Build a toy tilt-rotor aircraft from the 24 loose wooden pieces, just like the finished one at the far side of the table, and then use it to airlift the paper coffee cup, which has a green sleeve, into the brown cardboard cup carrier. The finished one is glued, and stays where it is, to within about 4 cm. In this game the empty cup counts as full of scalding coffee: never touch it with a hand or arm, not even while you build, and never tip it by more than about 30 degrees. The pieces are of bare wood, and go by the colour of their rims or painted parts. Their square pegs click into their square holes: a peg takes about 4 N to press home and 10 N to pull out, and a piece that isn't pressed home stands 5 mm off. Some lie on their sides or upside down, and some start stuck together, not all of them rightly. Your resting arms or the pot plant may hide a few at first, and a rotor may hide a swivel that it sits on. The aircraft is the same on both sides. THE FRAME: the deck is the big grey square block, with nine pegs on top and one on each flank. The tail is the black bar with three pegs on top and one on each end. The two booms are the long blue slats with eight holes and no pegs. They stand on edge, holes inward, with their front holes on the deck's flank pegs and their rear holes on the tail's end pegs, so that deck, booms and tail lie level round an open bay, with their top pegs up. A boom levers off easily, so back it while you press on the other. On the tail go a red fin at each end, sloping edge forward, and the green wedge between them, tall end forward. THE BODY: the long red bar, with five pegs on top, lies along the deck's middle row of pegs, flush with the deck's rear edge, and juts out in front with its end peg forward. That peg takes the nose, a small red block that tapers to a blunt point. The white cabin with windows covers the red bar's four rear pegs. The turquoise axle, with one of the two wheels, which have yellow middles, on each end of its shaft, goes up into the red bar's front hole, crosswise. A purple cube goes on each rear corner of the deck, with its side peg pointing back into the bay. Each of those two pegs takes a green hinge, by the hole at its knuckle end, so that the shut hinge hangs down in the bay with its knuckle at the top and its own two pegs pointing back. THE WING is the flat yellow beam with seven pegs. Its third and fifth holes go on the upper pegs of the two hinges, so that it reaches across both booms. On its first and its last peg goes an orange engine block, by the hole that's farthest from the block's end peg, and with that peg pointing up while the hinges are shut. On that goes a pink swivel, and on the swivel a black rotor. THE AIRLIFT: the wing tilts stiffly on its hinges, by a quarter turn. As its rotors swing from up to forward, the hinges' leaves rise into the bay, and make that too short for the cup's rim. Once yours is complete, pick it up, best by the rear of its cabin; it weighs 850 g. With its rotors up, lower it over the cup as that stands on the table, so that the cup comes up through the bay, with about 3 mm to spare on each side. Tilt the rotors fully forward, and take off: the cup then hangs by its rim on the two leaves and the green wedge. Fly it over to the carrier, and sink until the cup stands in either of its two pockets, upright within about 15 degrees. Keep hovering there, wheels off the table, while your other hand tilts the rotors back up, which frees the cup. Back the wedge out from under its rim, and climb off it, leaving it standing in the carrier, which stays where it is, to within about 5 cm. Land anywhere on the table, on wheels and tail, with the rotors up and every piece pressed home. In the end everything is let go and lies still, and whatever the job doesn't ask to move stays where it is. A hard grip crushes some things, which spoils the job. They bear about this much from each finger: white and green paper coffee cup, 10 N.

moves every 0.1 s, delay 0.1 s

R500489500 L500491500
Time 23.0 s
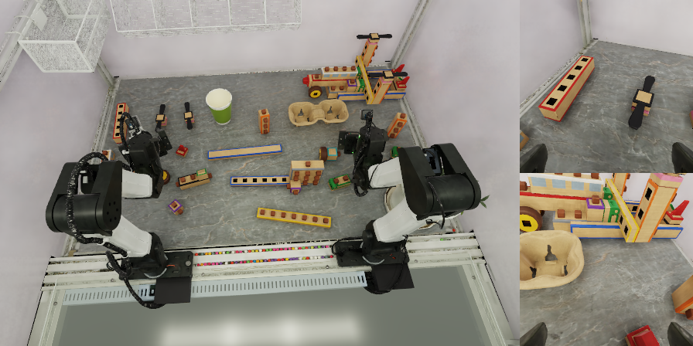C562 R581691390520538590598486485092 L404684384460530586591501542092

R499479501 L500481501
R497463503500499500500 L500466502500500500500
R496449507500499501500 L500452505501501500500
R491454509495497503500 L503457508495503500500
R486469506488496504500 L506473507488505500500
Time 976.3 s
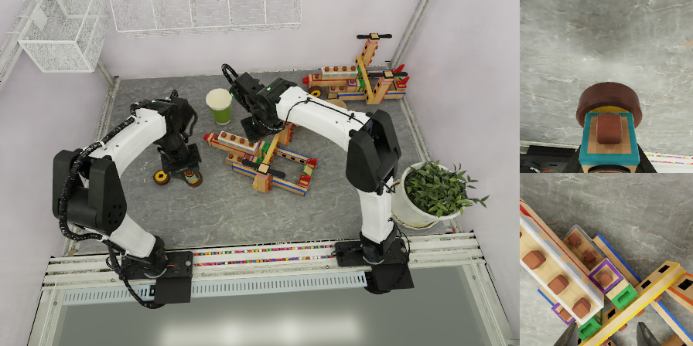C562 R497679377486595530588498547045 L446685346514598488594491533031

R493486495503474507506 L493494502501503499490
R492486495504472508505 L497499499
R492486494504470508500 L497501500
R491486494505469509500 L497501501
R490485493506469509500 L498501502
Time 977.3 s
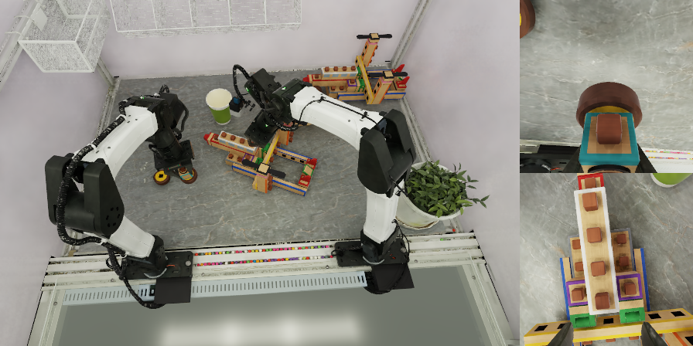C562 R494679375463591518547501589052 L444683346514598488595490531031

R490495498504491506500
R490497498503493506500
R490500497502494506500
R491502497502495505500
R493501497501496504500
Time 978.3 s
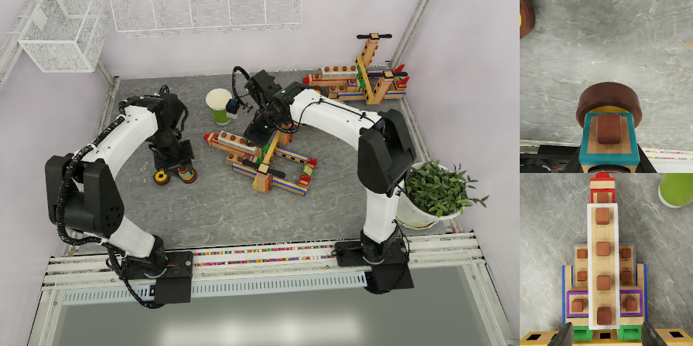C562 R491680375458589519540500592052 L444683346514598488595490531031

R497498497500498503500
R497496498
R498496499
R499495499
R500495500
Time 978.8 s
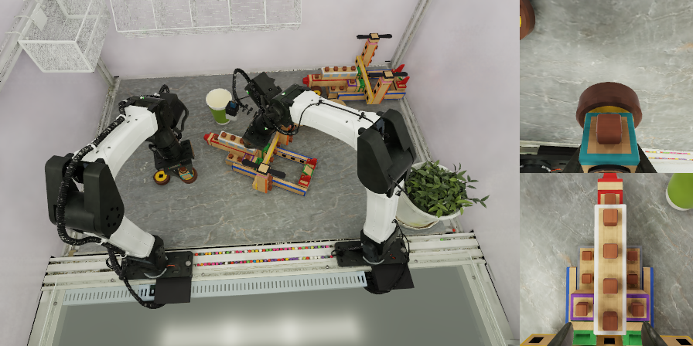C562 R490680375456588517538501592052 L444683346514598489595490531031

R501495500
R501496500
R501497500
hold
hold
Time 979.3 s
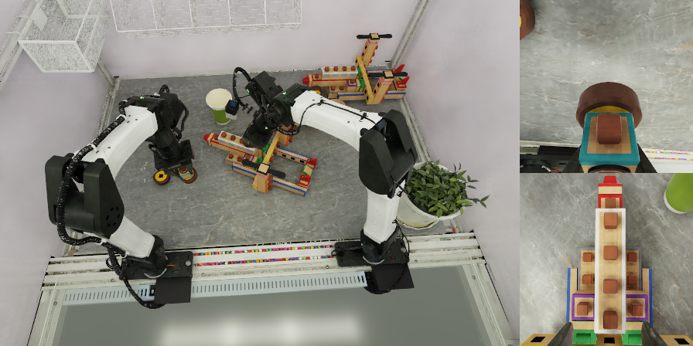C562 R490679374455587518538501592052 L444683346514598489595490531031

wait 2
R498504502
R495508505502500501500
R493513506
R492518507
R490520507
R489523507
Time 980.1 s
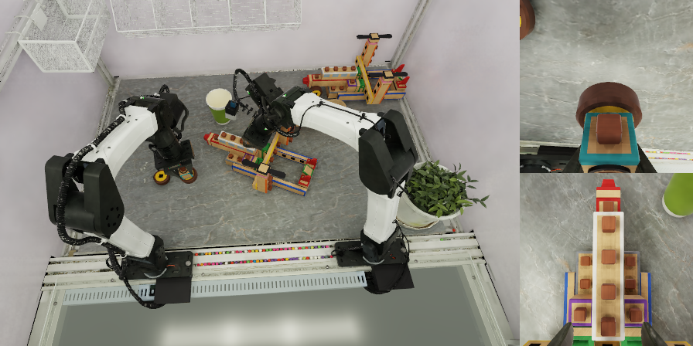C562 R489680376453586521538499592052 L444683346514598489595490531031

R488529506
R489533504498500497500
R491530502498500497500
R493526502498501497500
R493523503498501498500
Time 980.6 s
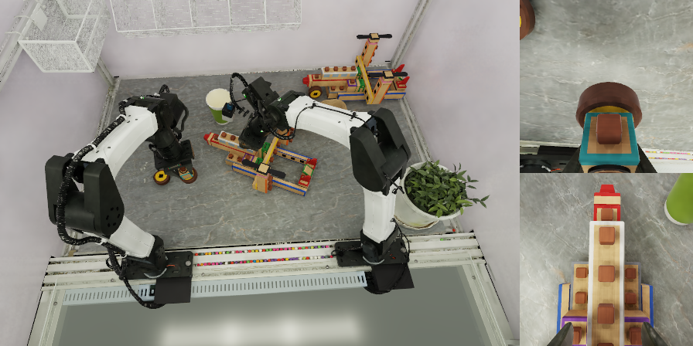C562 R486685377452585521537499593052 L444683346514598489595490531031

R493524503498501497500
R493525503498501497500
R493525502498501497500
R493523503498501498500
R495520502498502498500
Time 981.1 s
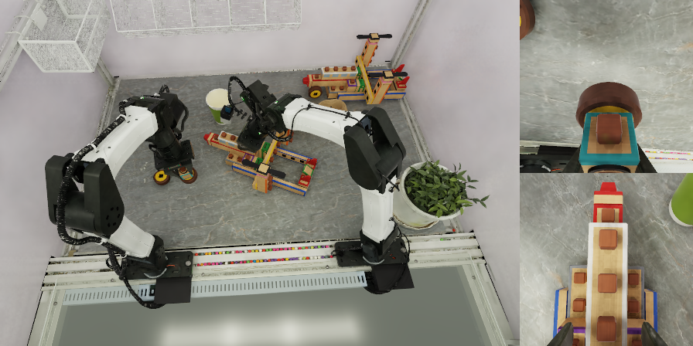C562 R484688378452585520537499593052 L444683346514598488595490531031

R496519502498502497500
R497517501498502497500
R497518500498502497500
R498517501498502497500
R498517501498502497500
R499515500498501497500
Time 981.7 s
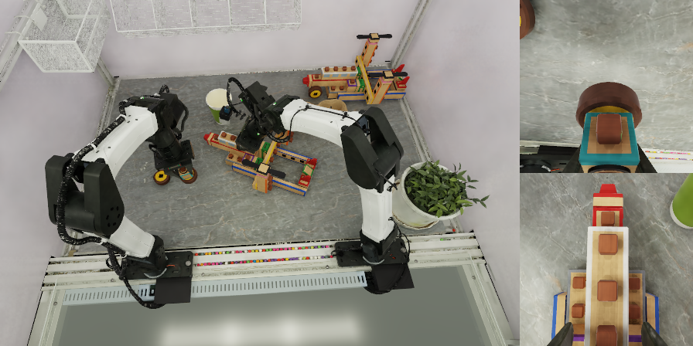C562 R484691378453586520538499593052 L444683346514598488595490531031

R499508501
hold
R499497502
R499497502
R499496501
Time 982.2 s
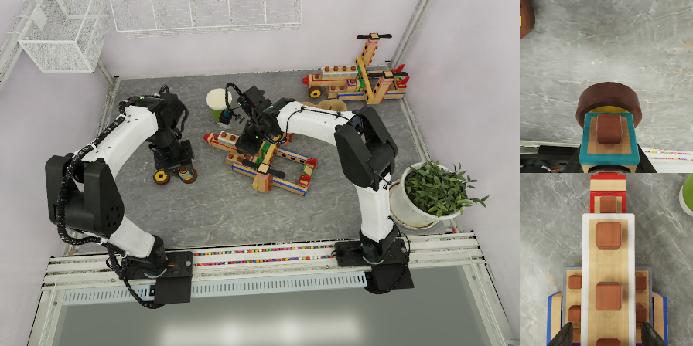C562 R484693378455587519538499592052 L444683346514598488595490531031

R499497501
R499497501
R499497501
R499497501
R499498501
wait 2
R501500500500500500460
R502500501500501500460
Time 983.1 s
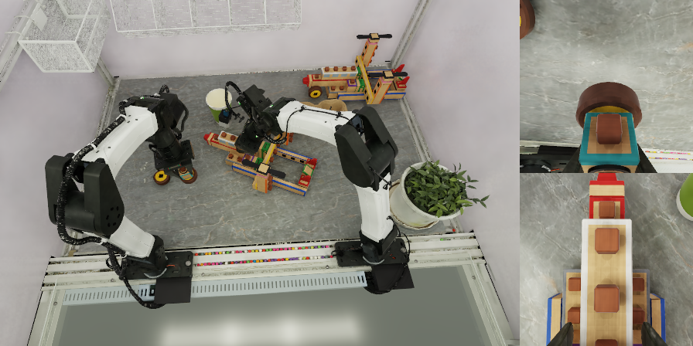C562 R483693378454587520538499592033 L444683346514598488595490531031

R502500501500501500467
R502500501500500500470
R502500501500500500470
R502500501500500500470
R502500501
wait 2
R500491500 L500489501
R500483500 L501479501
R503470500501500503490 L503475509505504500490
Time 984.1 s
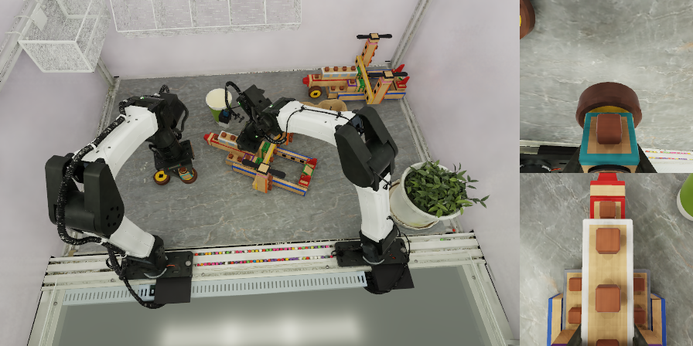C562 R484693378455587519538500592031 L444682346514598488595490531031

R505457500503500507490 L506474516511508499490
R509447498507500515490 L508486522516512499490
R515438496510501521490 L509494527520515500490
R518430493514500526490 L512497533525517499490
R513424496517499531490 L514499535527518500490
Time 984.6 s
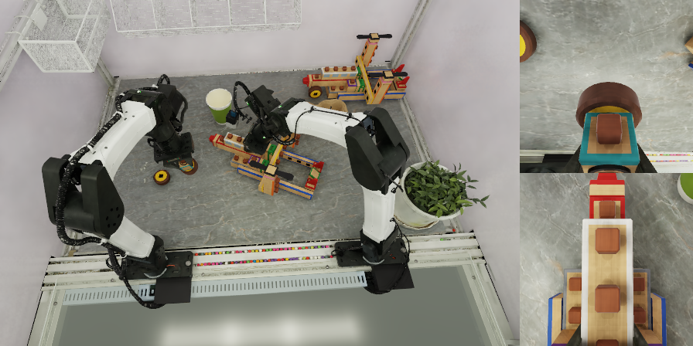C562 R493688373450584519541503591031 L446680353514599501598486517031

R502435501519498530490 L514498538528517500490
R495448503519497528490 L515495541530517500490
R489458506515496522490 L516491542531517500490
R485465508512496518490 L517488543532517500490
R485467510510496515490 L519483544533516500490
